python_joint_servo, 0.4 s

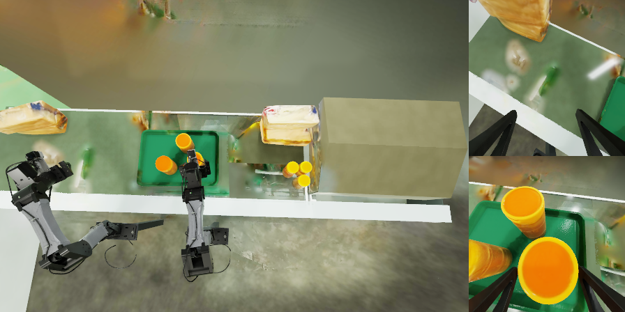R joints 11 72 43 -16 0 -1, 346 -158 126, 69 15 -71, 21 -98 0, 91. L joints 35 73 77 -60 4 4, 265 408 240, 49 28 -83, 50 -87 0, 92. Camera 138 -340 1262, 22 0 -98, 5 -100 1
right.servo_j([0.187, 1.252, 0.756, -0.283, -0.004, -0.020])
right.gripper.move(0.091)
left.servo_j([0.614, 1.269, 1.344, -1.044, 0.064, 0.076])
left.gripper.move(0.092)

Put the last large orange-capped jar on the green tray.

right.servo_j([0.187, 0.954, 0.966, -0.804, -0.004, -0.015])
right.gripper.move(0.092)
